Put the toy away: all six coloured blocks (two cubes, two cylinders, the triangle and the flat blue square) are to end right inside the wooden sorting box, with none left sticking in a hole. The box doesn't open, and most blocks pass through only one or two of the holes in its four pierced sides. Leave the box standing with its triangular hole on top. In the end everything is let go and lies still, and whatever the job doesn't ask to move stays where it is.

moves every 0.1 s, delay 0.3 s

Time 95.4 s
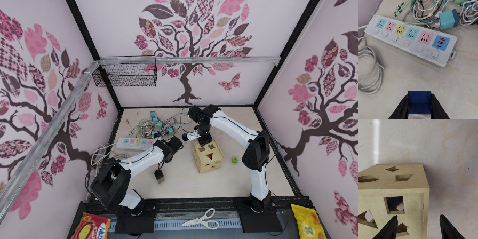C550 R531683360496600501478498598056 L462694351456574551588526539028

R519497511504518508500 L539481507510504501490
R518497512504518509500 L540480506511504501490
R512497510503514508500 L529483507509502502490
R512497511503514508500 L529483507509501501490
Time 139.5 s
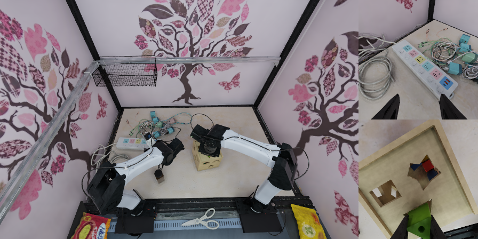C550 R537686344508596526595501469028 L454678351438549562571500571052

R499503500
R500503500
R500503500
R499503500
R499502500
R499502500
R499502500
R499502499
R499502499
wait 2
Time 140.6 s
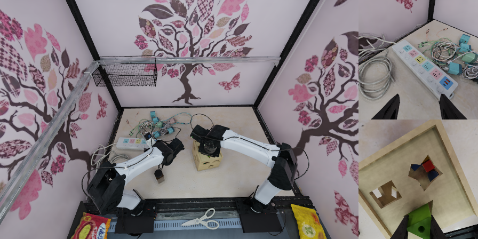C550 R537686344508596527595501470028 L454678351438549562571500571052

hold
R499500500500500501514
R500500500500500501512
R499500499500500501510
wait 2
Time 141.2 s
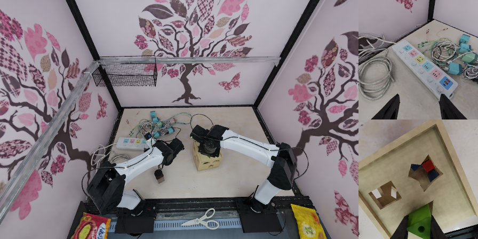C550 R537686344508596527595501470034 L454678351438549562571500571052

hold
hold
hold
hold
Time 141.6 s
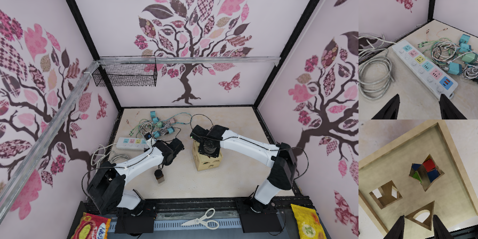C550 R537687344507596526595501470039 L454678351438549562571500571052

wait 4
R501495500
R501491500
R502481501
R503472502
R516470506501505501513
R530475507500509500513
R543485509500513499507
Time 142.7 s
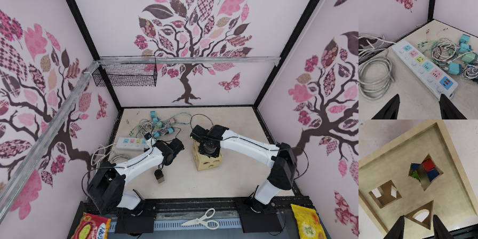C550 R537685344507596526595501470039 L454678351438549562571500571052

R546490509500514500500
R546496507500514499500
R546500507499515499500
R545501508499515499500
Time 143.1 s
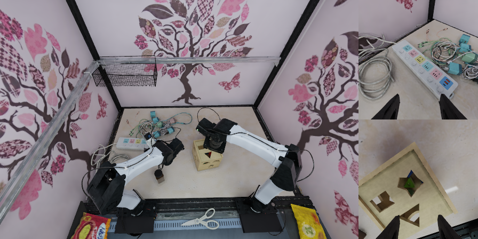C550 R545679348509596527592503460051 L454678351438549562571500571052

R543501508499515499500
R542501508500516500500
R541500509500516500500
R538500508500515500500
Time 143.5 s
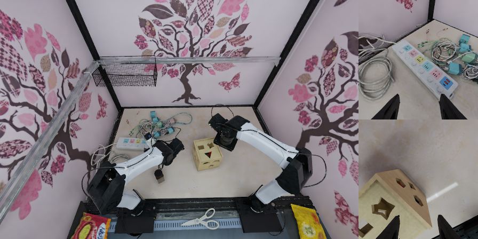C550 R560679352514596524583502445051 L454678351438549562571500571052

R538500509500515500500
R539501508500516500500
R537501508501515500500
R532500507501513500500
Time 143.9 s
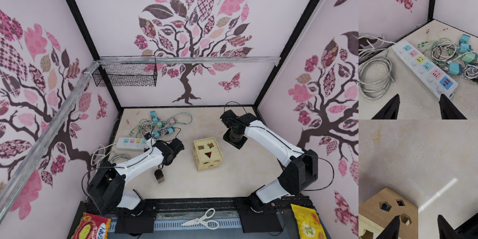C550 R572680355518596521573501432051 L454678351438549562571500571052

R526500507501511500500
R522500507501509500500
R519500506501508500500
R515500506501506500500
